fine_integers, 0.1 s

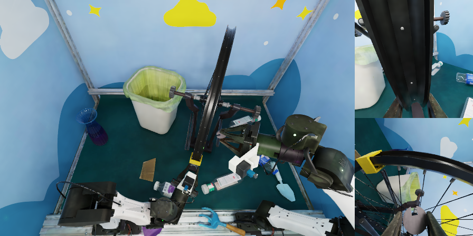R 168 -75 440, 45 85 -28, 28 17 95, 32. L 152 -1 238, 87 -47 14, -45 -88 -12, 30. Camera -101 86 870, 61 -4 -79, -3 -100 3
16831,-7481,43950,7592,22491,17507,3163,15186,-123,23779,18108,-5708,21454,3030

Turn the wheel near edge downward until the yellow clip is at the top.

16830,-7483,43956,7573,22496,17495,2742,16378,-700,21497,17686,-6155,21456,2682
